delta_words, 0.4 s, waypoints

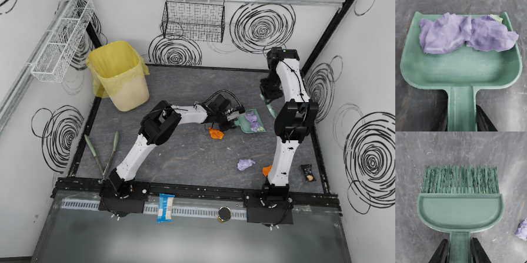R 316 771 587, 4 100 0, 20 -1 -98, 23. L 186 927 549, 68 72 13, 22 -3 -98, 26. Camera 945, 1 88 48, 100 -1 0

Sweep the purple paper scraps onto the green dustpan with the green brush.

R right 1 up 12 near 6 tipaway 1 tipright 2 close 23 L right 3 up 40 tipaway 2 cw 1 tipright 5 close 26
